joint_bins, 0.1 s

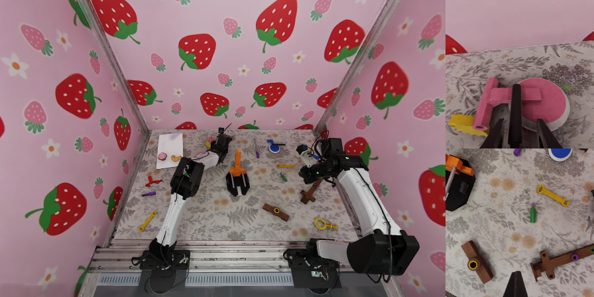R joints -2 74 72 -65 -14 -26, 288 -280 204, 39 22 -89, 44 -90 -3, 0. L joints -26 142 105 2 -27 -8, 606 89 47, 85 8 -52, 0 -99 -15, 34. Camera -118 62 886, 63 0 -78, -1 -100 -1

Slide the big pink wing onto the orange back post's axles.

128 128 128 128 128 128 0 128 128 127 128 128 128 92
